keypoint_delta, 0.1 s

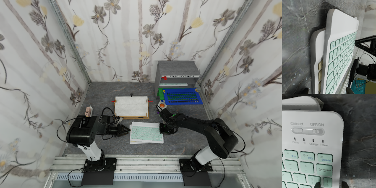R 178 852 314, -19 98 1, 98 19 -7, 22. L -85 852 321, 90 41 12, 40 -91 6, 39. Camera 878, 1 78 63, 100 -2 0

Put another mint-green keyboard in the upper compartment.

R492503500505501500497499499 L501502498499502500503494500
